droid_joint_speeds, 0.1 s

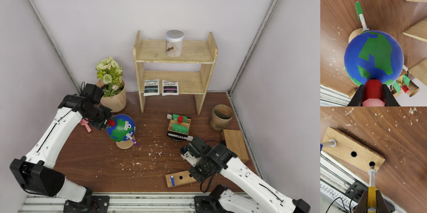R joints 41 53 50 -76 0 -2, 111 -209 123, 10 9 -99, 67 -75 0, 9. L joints -13 87 92 -75 11 -76, 312 201 235, 28 -26 -92, 82 -43 37, 28. Camera -125 -42 883, 64 0 -77, 0 -100 0

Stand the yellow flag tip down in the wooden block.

[0.04, 0.35, 0.06, -0.01, 0.02, 0.05, 1.00, 0.00, 0.00, 0.00, 0.00, 0.00, 0.00, 0.85]
